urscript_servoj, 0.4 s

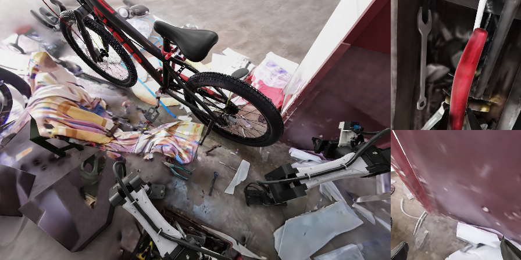R joints -74 66 78 -78 -52 -60, 185 -478 309, 83 -4 -56, -4 -100 1, 92. L joints -132 102 89 -70 -6 -32, -225 34 139, 0 -16 -99, -99 17 -3, 16. Camera -156 38 916, 51 3 -86, 6 -100 0
servoj([-1.2997, 1.1535, 1.3666, -1.3578, -0.9074, -1.0514]) # right
rq_move(0) # right
servoj([-2.3084, 1.7864, 1.5518, -1.2251, -0.1035, -0.5588]) # left
rq_move(211) # left

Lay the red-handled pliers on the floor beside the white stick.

servoj([-2.1658, 1.6491, 1.4450, -1.2072, -0.1702, -0.6478]) # left
rq_move(255) # left
